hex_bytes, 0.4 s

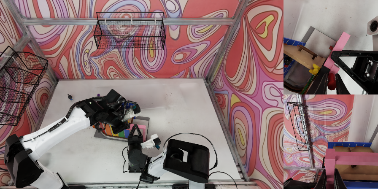R -30 704 372, -1 -2 100, 0 100 2, 11. L -71 677 367, 44 88 18, 38 0 -92, 12. Camera 872, 0 77 64, 100 0 0

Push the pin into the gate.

800800800800800800FFF7FB80180D7ED80D80BF1A
